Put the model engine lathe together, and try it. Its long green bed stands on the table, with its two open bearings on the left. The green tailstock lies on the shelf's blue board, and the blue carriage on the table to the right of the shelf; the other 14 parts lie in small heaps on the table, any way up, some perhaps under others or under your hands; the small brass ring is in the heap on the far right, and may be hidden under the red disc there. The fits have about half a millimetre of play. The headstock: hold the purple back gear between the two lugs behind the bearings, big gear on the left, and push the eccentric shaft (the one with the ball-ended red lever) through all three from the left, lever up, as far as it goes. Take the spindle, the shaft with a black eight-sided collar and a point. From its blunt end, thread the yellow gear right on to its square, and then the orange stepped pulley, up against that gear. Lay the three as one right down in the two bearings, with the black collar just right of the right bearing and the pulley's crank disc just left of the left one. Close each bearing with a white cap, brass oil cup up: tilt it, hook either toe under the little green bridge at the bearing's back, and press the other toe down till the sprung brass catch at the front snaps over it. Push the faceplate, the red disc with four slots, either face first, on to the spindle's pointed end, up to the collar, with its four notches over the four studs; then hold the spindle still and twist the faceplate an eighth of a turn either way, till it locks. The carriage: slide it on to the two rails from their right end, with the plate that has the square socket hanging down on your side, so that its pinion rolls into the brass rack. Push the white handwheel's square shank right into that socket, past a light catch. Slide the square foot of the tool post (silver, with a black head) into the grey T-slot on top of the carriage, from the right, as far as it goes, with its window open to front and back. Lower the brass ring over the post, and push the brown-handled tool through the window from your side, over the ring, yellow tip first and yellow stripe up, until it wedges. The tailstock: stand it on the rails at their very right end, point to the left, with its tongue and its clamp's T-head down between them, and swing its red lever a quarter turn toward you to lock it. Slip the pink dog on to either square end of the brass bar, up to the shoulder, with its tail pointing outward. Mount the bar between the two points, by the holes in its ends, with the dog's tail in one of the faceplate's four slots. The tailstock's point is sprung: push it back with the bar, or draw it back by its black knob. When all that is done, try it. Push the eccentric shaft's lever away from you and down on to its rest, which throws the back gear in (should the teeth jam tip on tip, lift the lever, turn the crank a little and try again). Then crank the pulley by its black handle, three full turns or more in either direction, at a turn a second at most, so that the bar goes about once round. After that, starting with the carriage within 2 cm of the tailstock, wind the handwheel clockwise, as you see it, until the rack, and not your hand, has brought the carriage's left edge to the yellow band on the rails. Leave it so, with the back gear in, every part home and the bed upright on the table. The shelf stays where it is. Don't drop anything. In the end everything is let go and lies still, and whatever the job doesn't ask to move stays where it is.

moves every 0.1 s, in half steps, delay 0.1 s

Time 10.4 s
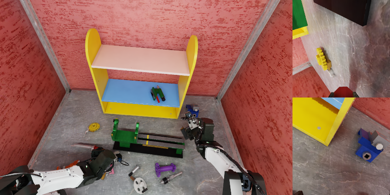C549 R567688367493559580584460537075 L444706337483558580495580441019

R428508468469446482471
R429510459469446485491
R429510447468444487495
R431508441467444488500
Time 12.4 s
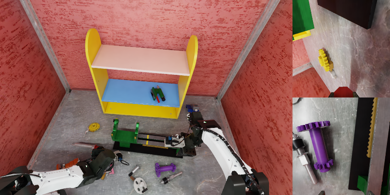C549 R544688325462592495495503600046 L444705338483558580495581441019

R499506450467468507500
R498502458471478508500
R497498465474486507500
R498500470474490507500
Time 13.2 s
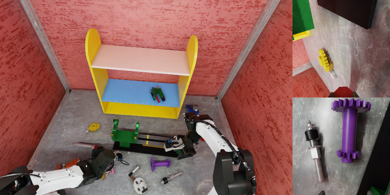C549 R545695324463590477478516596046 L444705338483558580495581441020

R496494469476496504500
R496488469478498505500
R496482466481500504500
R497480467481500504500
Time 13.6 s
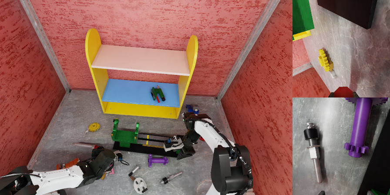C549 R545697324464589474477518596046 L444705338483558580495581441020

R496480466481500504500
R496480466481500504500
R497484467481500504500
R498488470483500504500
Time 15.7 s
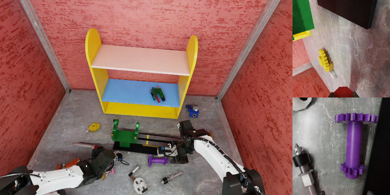C549 R535699320458591502493495600046 L444705338483558580495581441020

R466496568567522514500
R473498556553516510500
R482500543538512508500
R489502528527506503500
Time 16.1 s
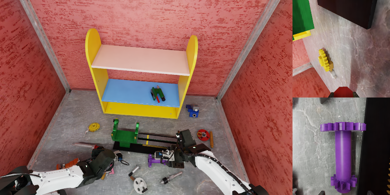C549 R531703322455587520500478598046 L444705338483558580495581441020

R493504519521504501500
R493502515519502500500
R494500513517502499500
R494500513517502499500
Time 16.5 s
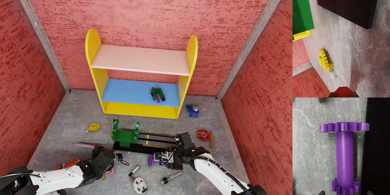C549 R531705321455587520500478598046 L444705338483558580495581441020

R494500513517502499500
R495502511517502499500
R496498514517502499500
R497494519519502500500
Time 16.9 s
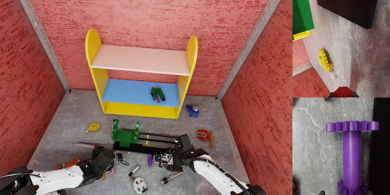C549 R531707319455588518500480598046 L444705338483558580495581441020

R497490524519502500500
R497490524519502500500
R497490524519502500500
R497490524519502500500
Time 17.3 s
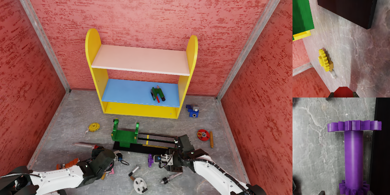C549 R531707319455587519500479598046 L444705338483558580495581441020

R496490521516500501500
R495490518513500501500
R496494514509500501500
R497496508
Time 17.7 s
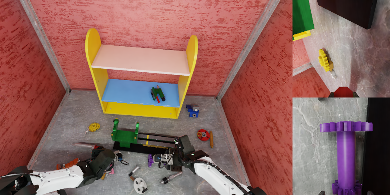C549 R530706322455586525500472596046 L444705338483558580495581441020

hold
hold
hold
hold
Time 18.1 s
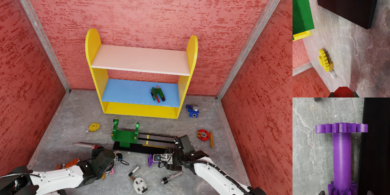C549 R530706322455586526500471596046 L444705338483558580495581441020

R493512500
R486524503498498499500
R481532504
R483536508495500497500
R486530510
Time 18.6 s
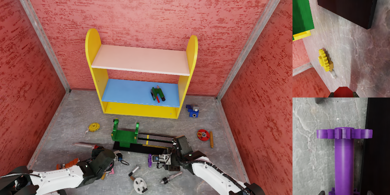C549 R528709322455586525499472596046 L444705338483558580495581441020

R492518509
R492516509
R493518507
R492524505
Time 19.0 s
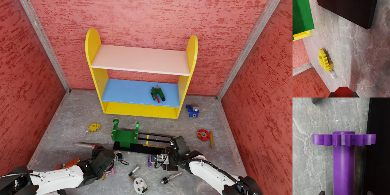C549 R526711324456586525499471596046 L444705338483558580495581441020

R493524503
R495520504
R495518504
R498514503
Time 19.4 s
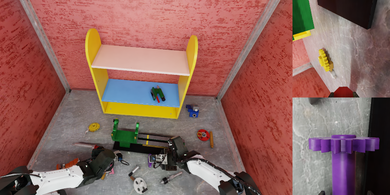C549 R525713324456586525499471596046 L444705338483558580495581441020

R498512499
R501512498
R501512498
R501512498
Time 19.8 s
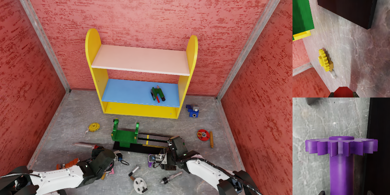C549 R525713324456586526499471596046 L444705338483558580495581441020

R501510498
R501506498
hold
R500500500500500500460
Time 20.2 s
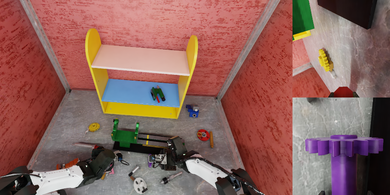C549 R525715324456586525499472596046 L444705338483558580495581441020

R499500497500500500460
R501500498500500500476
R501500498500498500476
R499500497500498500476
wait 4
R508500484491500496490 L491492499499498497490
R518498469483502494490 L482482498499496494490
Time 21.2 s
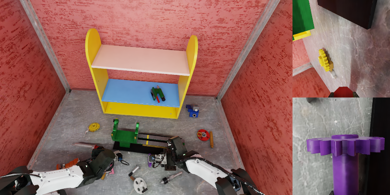C549 R525715324456586525499472596025 L444705338483557580496581441020

R520476465479504491490 L469454504507490481490
R520452465479506491490 L460434510514484471490
R525422480485512490490 L455428511517480463490
R526398500494520491490 L454434509515480462490
